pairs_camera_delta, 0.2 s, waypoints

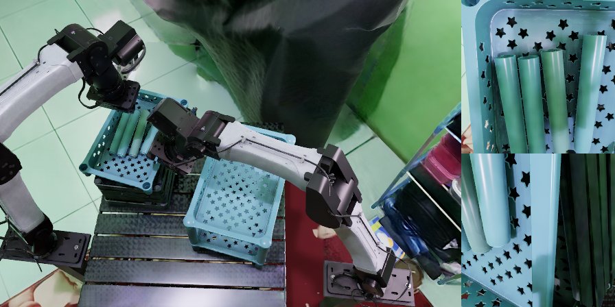R -168 16 938, -55 25 80, 78 49 38, 50. L -252 -109 937, 3 33 94, 96 25 -12, 35. Camera 984, 0 -48 -88

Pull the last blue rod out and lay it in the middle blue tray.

R: position x=+14 y=-31 z=-69 rotation rx=+3.7 ry=-5.9 rz=+3.3 grip=+1 | L: position x=-1 y=-14 z=-14 rotation rx=+4.7 ry=+2.7 rz=-0.2 grip=+1
